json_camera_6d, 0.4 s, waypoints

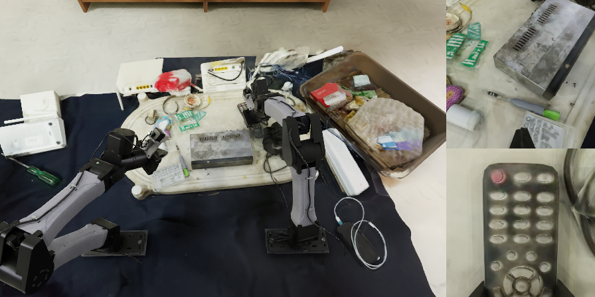R 122 -125 1083, -15 13 98, 92 -34 19, 53. L -203 17 865, 56 -15 81, 66 66 -34, 0. Camera 916, 1 -46 -89
{"right": {"position": [0.122, -0.125, 1.083], "rotation": [-0.356, -0.932, 0.071, 0.922, -0.338, 0.188], "gripper": 0.053}, "left": {"position": [-0.203, 0.017, 0.865], "rotation": [0.489, -0.734, -0.472, 0.665, 0.664, -0.343], "gripper": 0.000}}

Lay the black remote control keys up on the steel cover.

{"right": {"position": [0.116, -0.160, 1.048], "rotation": [-0.356, -0.932, 0.067, 0.922, -0.338, 0.187], "gripper": 0.048}, "left": {"position": [-0.203, 0.017, 0.865], "rotation": [0.488, -0.733, -0.474, 0.665, 0.664, -0.342], "gripper": 0.000}}
